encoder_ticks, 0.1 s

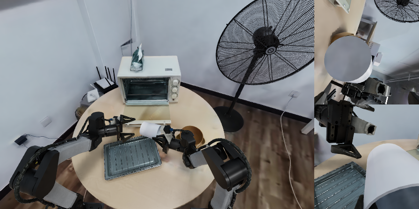R joints 26 102 33 63 -44 1, 320 -24 160, 34 94 -8, 93 -35 -9, 7. L joints -13 88 44 22 53 -89, 356 93 203, 38 -90 -23, 35 -9 93, 93. Camera -122 -64 873, 70 4 -72, 5 -100 -1
2342,3213,2427,2759,1549,2057,7,1905,3054,2553,2302,2646,1036,93

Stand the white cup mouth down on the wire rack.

2343,3200,2436,2807,1549,2052,0,1906,3055,2554,2299,2655,1040,93
